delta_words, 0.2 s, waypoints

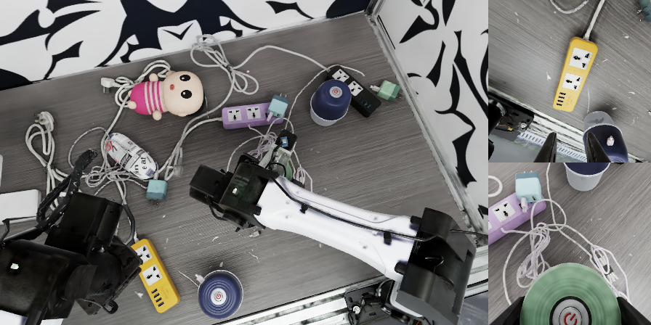R 66 649 189, 32 78 54, 87 -2 -49, 79. L -207 598 -12, 2 100 -3, 65 1 76, 28. Camera 772, 1 95 31, 100 -1 0

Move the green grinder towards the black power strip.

R right 27 up 12 away 5 tipaway 4 cw 9 tipright 3 close 40 L right 0 open 1
